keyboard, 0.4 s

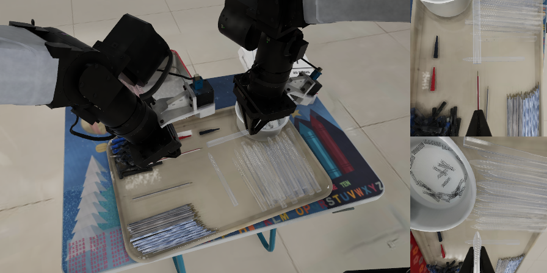R 101 411 358, -7 100 -4, 39 -1 -92, 9. L -41 408 297, 44 88 17, 39 -2 -92, 2. Camera 497, 2 78 63, 100 -3 0

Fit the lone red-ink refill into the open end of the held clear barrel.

R> x3 L> x2
